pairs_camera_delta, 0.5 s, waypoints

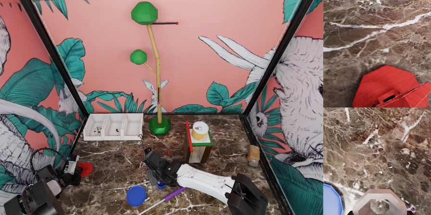R -40 314 791, -31 30 90, 83 -37 41, 45. L -438 339 865, 13 -5 99, 99 11 -13, 5. Camera 882, -1 -70 -71

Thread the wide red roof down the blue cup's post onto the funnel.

R: position x=+7 y=+0 z=-10 rotation rx=-2.1 ry=+1.1 rz=-1.4 grip=-45 | L: position x=+0 y=+0 z=+0 rotation rx=+0.1 ry=-0.1 rz=+0.1 grip=+39
